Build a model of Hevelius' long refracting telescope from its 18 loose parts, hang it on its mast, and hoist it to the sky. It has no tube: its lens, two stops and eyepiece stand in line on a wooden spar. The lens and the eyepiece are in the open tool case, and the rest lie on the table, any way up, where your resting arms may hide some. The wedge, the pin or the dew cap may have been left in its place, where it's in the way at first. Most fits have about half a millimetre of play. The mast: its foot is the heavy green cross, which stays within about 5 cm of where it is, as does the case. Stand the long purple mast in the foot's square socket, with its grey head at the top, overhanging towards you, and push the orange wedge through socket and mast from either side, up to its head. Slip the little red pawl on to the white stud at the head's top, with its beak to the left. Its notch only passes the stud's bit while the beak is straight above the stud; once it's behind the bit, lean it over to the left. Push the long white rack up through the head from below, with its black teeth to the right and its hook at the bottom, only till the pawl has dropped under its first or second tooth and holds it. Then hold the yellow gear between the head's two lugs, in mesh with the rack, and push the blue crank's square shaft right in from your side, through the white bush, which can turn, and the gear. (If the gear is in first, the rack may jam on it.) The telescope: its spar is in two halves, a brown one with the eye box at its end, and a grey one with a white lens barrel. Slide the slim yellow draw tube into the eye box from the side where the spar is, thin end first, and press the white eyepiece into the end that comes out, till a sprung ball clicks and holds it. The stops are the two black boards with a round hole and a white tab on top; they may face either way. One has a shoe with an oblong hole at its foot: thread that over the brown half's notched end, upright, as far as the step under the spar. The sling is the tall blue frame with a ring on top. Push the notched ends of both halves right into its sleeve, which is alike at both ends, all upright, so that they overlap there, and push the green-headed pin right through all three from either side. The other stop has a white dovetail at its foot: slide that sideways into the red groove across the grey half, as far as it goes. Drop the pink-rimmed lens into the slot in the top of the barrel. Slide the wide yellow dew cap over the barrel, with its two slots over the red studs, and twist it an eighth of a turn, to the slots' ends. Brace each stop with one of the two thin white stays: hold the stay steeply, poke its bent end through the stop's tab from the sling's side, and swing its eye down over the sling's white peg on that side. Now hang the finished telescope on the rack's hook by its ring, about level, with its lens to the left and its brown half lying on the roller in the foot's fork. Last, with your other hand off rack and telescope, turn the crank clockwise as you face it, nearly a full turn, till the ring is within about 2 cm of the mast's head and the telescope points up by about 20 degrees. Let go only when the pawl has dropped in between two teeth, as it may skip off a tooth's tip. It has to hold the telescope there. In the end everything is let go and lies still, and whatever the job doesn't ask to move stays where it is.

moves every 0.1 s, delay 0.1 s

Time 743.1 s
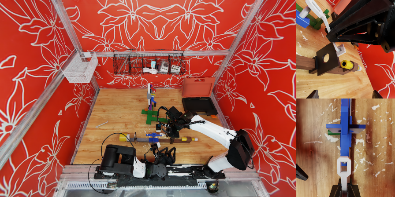C550 R530694334464593499501502600006 L536696314558515580556421475068

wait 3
R500501499500499499496
R499501499499499498496
R498501499499499497496
R497501500500500497496
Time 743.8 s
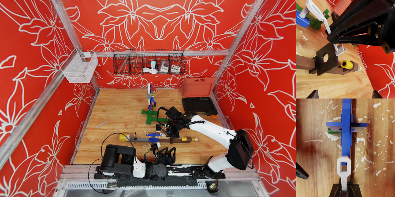C550 R530695334466594498500502600006 L536696314558515580556421475068

R498501501500500496496
R499502501500500496496
R500502501500500495496
R500502500500501495496
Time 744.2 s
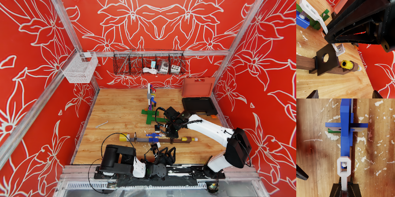C550 R530695334470595498500502600006 L536696314558515580556421475068

R501503500500501494496
R501503501500501494496
R501503501499500494496
R501503500499500494496
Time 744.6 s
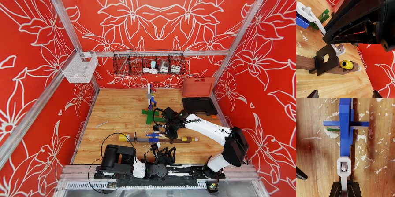C550 R530696334476597498500502600006 L536696314558515580556421475068

R501502500500500495496
R501502500500501497496
hold
hold
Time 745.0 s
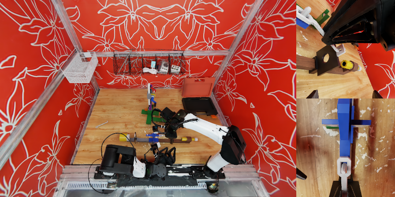C550 R530696334479598498500502600006 L536696314558515580556421475068

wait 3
R501501501
R502502502
R504502503501501500496
R505502504
R504503503
R504503503
R504503503
R504503503
R504502503
R503502502
R503503502
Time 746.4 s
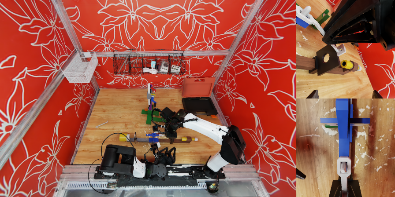C550 R530696335480598498502502600006 L536696314558515580556421475068

R502503501
R502503501
R502503501
R501503500
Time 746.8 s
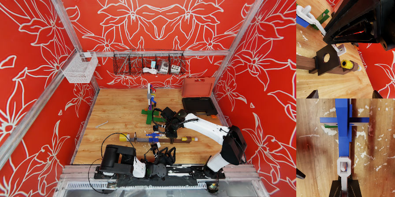C550 R530696334478598499502502600006 L536696314558515580556421475068

R501503500
R501503500
R501503500
R501503500
R501503500
R501503500
R501503500500500499516
R501503500500500498516
R501501500500500499512
R496496501
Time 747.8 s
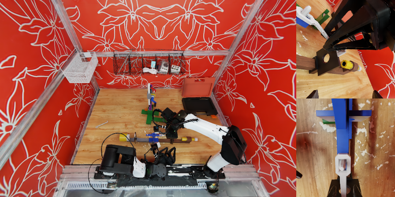C550 R532698335481598499502502600020 L536696314558515580556421475068

R496494501
R496494500
R500484502500502502500
R504473504501503503500
R514466509502508504500
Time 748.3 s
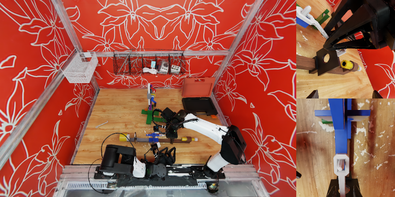C550 R531696336480598500503501600020 L536696314558515580556421475068

R525463511503512506500
R524470507502511505500
R517478503502508504500
R509486499500505503500
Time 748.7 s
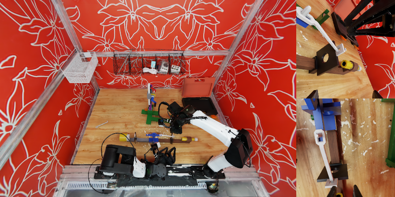C550 R538688341477597506513497599020 L536696314558515580556421475068

R507490499500505503500
R507490500500506504500
R507488500501506504500
R505490498500505504500
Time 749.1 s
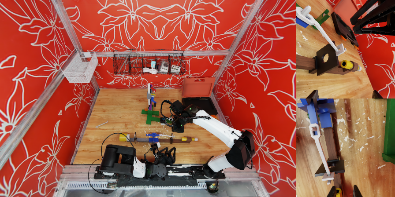C550 R541686342476597508517496598020 L536696314558515580556421475068

R503493496500503503500
R501495495499502502500
R501496495499502502500
R501496495499502502500
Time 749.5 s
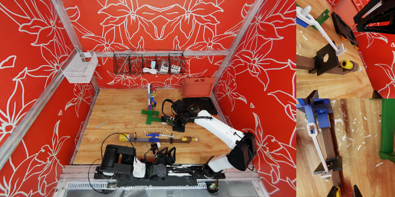C550 R541685342475597509518496598020 L536696314558515580556421475068

R501496495499502502500
R501497495
R501499496
R501501497
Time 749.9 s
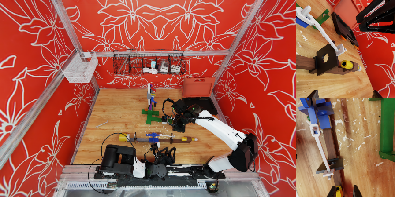C550 R541684341474596509520496598020 L536696314558515580556421475068

R501502499
R500502499
hold
hold
hold
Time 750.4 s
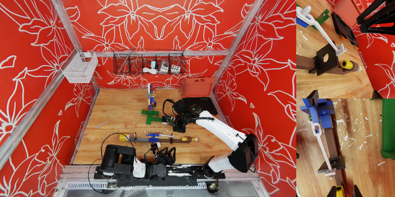C550 R541684341474596508520497598020 L536696314558515580556421475068

L495489506499497502460
L490479513497493505460
L476468521493488508474
L464460529490482510493
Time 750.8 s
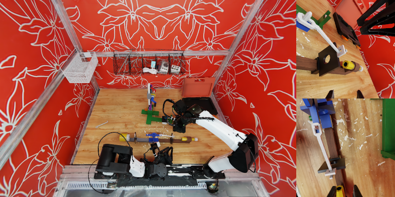C550 R541684341474596508520497598020 L534692316555519581558422479026

L449468533486478514500
L438483534483477519500
L428497533479476521500
L420500533476474520500
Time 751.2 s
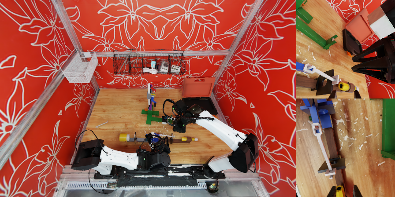C550 R541684341474596508520497598020 L522679327536533587564423503023

L417500529473474516500
L416501525472474512500
L416506519472475509500
L418507516471476506500
